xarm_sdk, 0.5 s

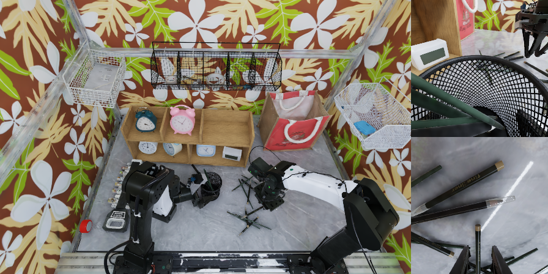R 210 -147 43, -1 -1 -100, -86 -50 2, 26. L 282 66 46, 34 -92 -19, -94 -35 1, 83. Camera -124 97 872, 64 -1 -77, 0 -100 1
right.set_servo_cartesian([209.5, -146.9, 42.6, 179.1, 0.2, -59.8])
right.set_gripper_position(236)
left.set_servo_cartesian([281.9, 65.8, 46.5, 176.2, -78.9, -65.8])
left.set_gripper_position(754)

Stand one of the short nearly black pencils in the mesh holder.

right.set_servo_cartesian([209.6, -147.6, 20.8, 179.5, -0.2, -59.7])
right.set_gripper_position(224)
left.set_servo_cartesian([281.8, 65.7, 46.5, 176.1, -78.9, -65.7])
left.set_gripper_position(703)
